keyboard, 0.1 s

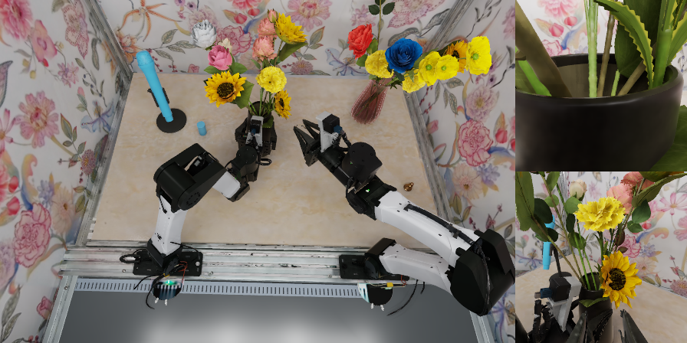R 122 622 454, -61 -2 79, 79 -1 61, 30. L 13 764 571, 19 -6 98, 98 1 -19, 83. Camera 907, 1 89 46, 100 -1 0

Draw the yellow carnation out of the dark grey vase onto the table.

R> x1 L> x41
